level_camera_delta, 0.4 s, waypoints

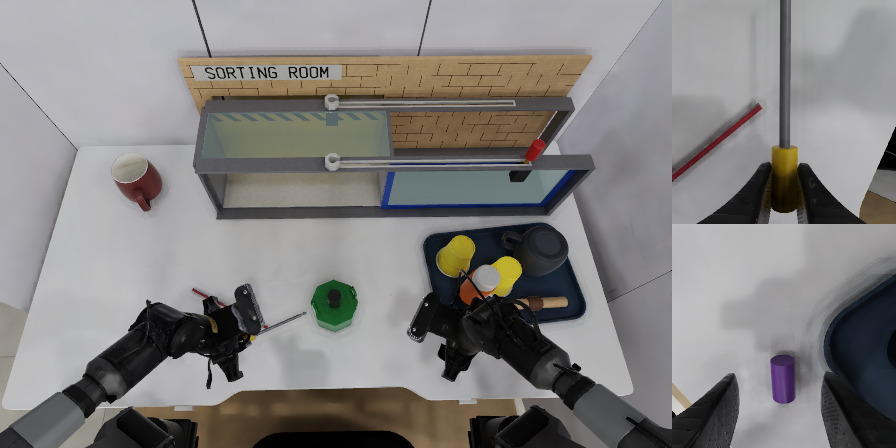R 219 797 156, 0 100 7, 47 -7 88, 44. L -164 789 160, 28 95 13, 41 1 -91, 13. Camera 868, 1 89 45, 100 -1 0

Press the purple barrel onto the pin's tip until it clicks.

R518504489500500496501 L502499502500500500487
